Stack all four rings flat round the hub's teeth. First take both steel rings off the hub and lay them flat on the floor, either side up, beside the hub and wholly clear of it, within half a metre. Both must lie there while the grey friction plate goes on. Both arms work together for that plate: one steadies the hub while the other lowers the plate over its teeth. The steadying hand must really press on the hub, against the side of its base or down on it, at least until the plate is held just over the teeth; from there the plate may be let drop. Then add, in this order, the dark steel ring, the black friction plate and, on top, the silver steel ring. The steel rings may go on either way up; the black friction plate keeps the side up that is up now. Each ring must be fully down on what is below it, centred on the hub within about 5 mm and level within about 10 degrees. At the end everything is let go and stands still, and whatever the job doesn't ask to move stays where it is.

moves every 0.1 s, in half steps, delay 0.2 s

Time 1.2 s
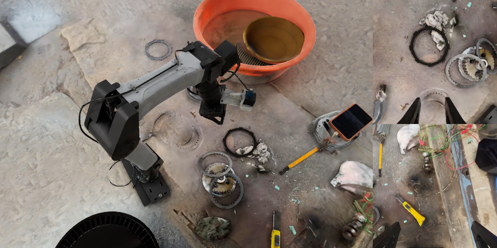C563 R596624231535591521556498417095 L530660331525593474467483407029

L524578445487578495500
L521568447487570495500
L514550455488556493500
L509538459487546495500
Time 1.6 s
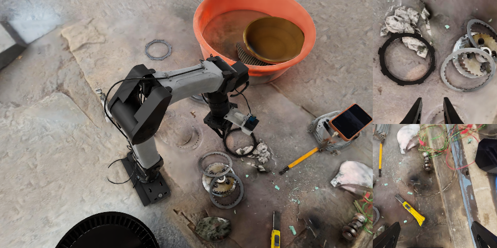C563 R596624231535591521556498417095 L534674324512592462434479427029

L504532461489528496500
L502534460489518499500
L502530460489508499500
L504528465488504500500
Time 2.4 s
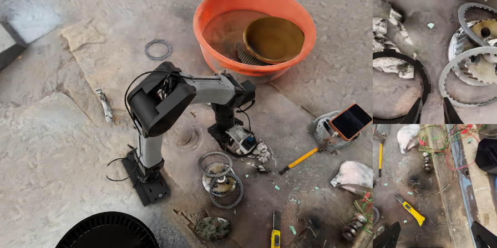C563 R596624231535591521556498417095 L536685319508591460420482442029

L492498477488498505500
L492498477488498505500
L491498479488500505500
L491498483490500506500
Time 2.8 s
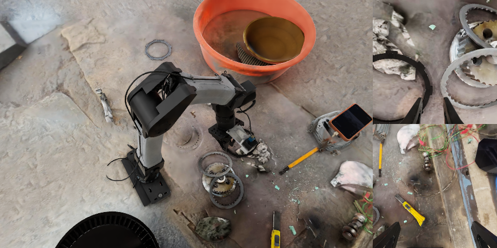C563 R596624231535591521556498417095 L537685318509591459420482442029

L491500488493500505500
L494500494
hold
hold
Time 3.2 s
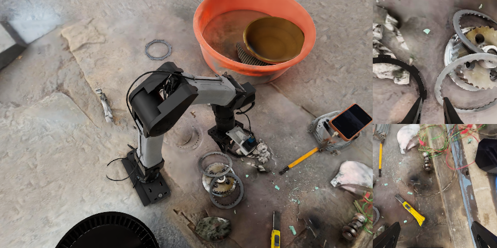C563 R596624231535591521556498417095 L536685316507589455421477443029

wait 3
L499504497
L498510492
L498516487
L500518488
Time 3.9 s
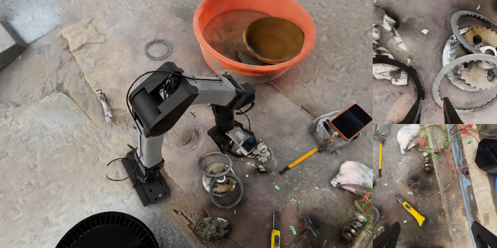C563 R596624231535591521556498417095 L535685315506589454421476444029

L508520493
L513522494505498496500
L515518497505498496500
L514516499505498496500
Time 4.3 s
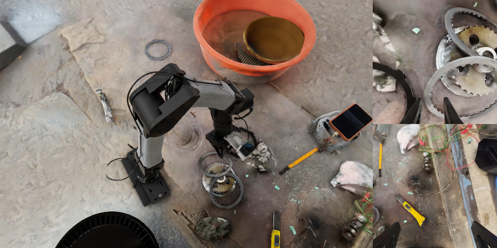C563 R596624231535591521556498417095 L534688313504589454421474444029

L511512504505498496500
L509508505
R486516517499490502493 L509504505
R471532534501480503493 L507504504
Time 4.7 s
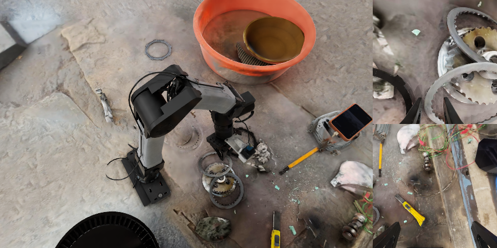C563 R596624231535591521556498417095 L535690312505589454421475444029

R452554556500466504484 L507504504504500498494
R441560572502456504488 L506504506504500498494
R433566586506448501480 L504502505504500498474
R430570596509444500486 L502502504501500498477
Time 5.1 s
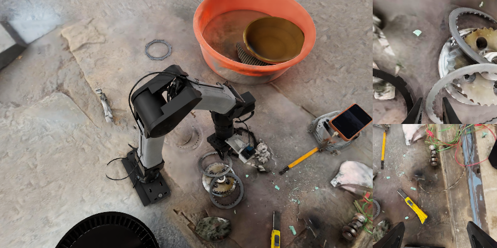C563 R589633237527594523566500425077 L535690312505589455421476443023

R429576600508442502479 L501500503501500498489
R430574603511440501486 L499500502500500500489
R432574604511440501479 L498492503500500500489
R432574604512440502486 L499484506
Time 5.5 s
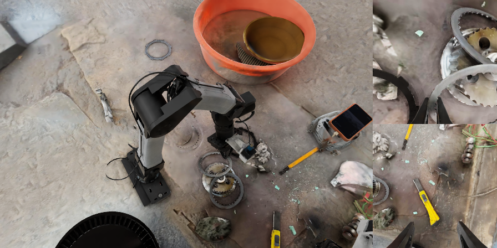C563 R575647251514595529585503448050 L536690312506589455421477443012

R431576606511440504485 L496460511
R433582607510442506491 L495434518
R430586607509440508495 L493422521503490502490
R428586606511440509500 L489418524507478504490
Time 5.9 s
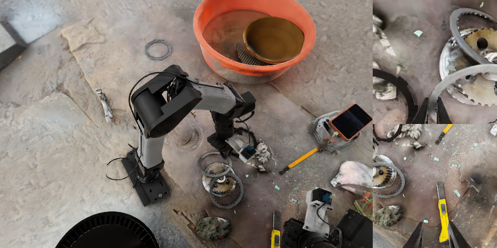C563 R562661265501595532597507477029 L536688312505589454421475444012

R434578596512444507500 L471420527509464512490
R440570585512450507500 L460422535510452519490
R454554568513458505500 L447426548510440522490
R464544555510466506500 L436430556511434525490
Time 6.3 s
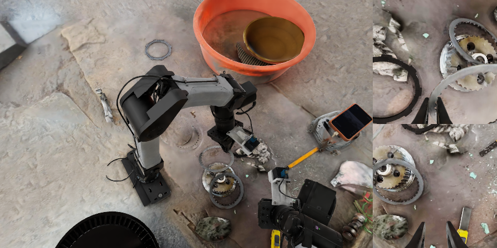C563 R550676278487594531599512505029 L534678316508591459430476433012

R471540539509476505500 L426440561513432526490
R473540531507484504500 L421450563515430527490
R477536524505490503500 L417468565515430527490
R480534519504494505500 L414480566515430527490
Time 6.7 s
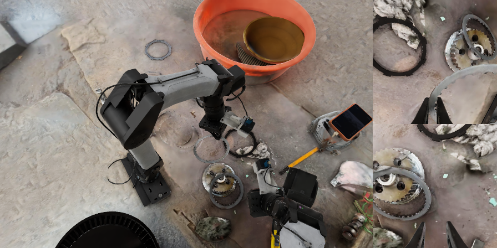C563 R547683285483593532598512517029 L526671326510594467459474413012

R484522512502496504500 L416504563515432527490
R487514506502496505500 L417526557514432528490
R486508504502496505500 L428548549515432527490
R487508499499498506500 L444560551518432524490
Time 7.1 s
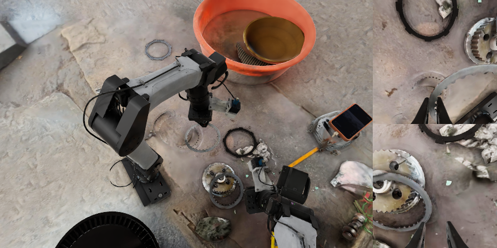C563 R546686287483593533598511519029 L514671336508597475495476403012

R485508498499498506500 L462566547522434522490
R486508497499498506500 L476568546526434519490
R486506497499498506500 L487562543525442517490
R490506497 L494556538522448515490
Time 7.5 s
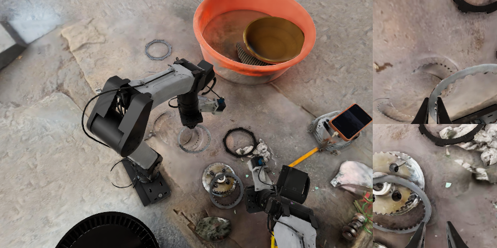C563 R546686288483593534597511520029 L506683340501598481528481406012

R494502499 L499538534519460511490
R497502498 L504526530517468507490
L502516524514480503490
L503512520511488501490
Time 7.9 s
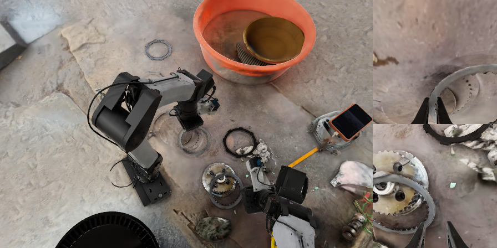C563 R544687287480592533597513520029 L504692343497599486548489413012

L501506514509494500490
L501500514508496502490
L500498512508498502490
L499496511506498501490
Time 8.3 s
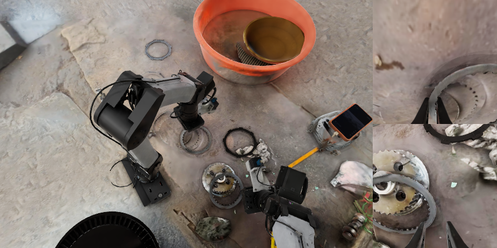C563 R544687287480592533597514520029 L504694344497599488552491415012

L499496511
L498498508
L499498506
L500498504
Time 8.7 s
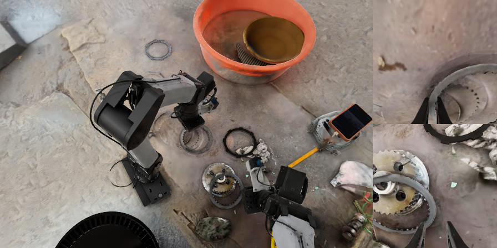C563 R544687287480592533597514520029 L504694345497599490553493415012

hold
hold
hold
R494504506 L500498500500500500514
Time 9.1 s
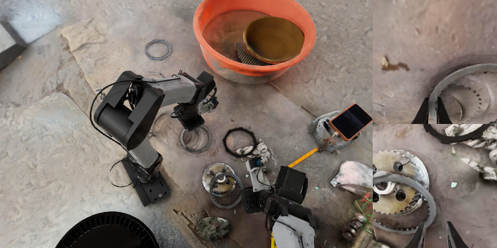C563 R544687287480592533597514520029 L504694346496599490553494416012

R490512510 L500498500500500500510
R488518514 L500492500500500500510
R492526514 L500486500
R497530514 L500462500500500500506
R498530515 L502438501500500500506
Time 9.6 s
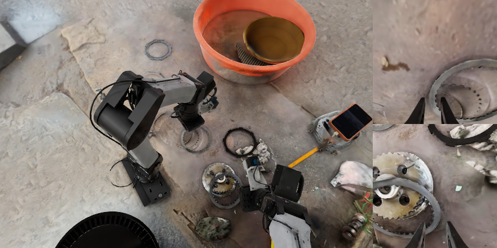C563 R542689288479592533597514521029 L504694345496599490553494416022

R501524514 L493432521503488499500
R505518512 L480440535503474499500
R507510511 L459460560501456503500
R508508507 L447470578502444504500
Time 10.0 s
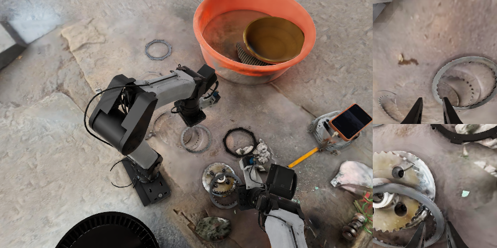C563 R540693290478592533597515521029 L505685349499600493556495418028

R507506504 L442478603505436503500
R506506501 L438486612506432501500
R506506501500502496494 L436490620506428501500
R505506498500502496494 L439492624509426500500
